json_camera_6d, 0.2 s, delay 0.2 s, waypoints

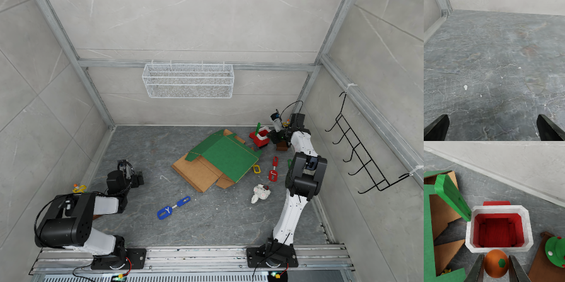R 319 -34 1014, -35 -6 93, 89 -33 31, 25. L -405 160 929, -13 -36 92, 99 -9 11, 94. Camera 876, 2 -65 -76
{"right": {"position": [0.319, -0.034, 1.014], "rotation": [-0.288, -0.943, -0.168, 0.891, -0.329, 0.314], "gripper": 0.025}, "left": {"position": [-0.405, 0.160, 0.929], "rotation": [-0.045, -0.927, -0.371, 0.990, -0.091, 0.108], "gripper": 0.094}}

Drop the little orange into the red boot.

{"right": {"position": [0.316, -0.057, 1.014], "rotation": [-0.291, -0.937, -0.193, 0.890, -0.339, 0.304], "gripper": 0.020}, "left": {"position": [-0.405, 0.160, 0.929], "rotation": [-0.044, -0.927, -0.372, 0.990, -0.091, 0.109], "gripper": 0.094}}
